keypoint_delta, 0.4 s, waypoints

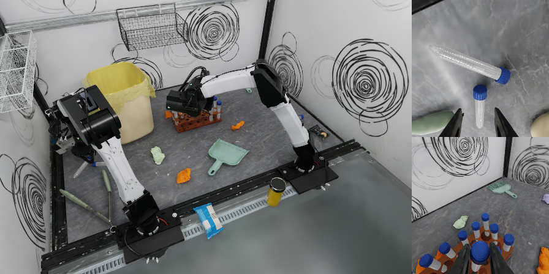R -7 616 901, 21 29 93, 96 12 -25, 20. L -436 737 657, -1 100 0, -7 0 100, 35. Camera 792, 0 69 72, 100 0 0

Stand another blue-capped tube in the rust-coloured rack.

R497514502514508495489499503 L499536502497499507499500498
